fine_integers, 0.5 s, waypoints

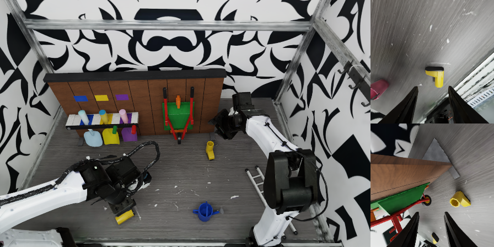R 434 -189 159, 46 46 -76, -46 -61 -65, 48. L 152 134 102, 15 -7 -99, -82 -56 -8, 59. Camera -127 -58 870, 63 -2 -78, 0 -100 2
43404,-18920,15898,-23345,8177,-3888,4818,15244,13385,10204,-27579,14678,-2644,5934

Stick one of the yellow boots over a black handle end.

42649,-19453,13779,-23400,11238,-717,4940,11770,16151,5978,-27689,14937,-494,5968
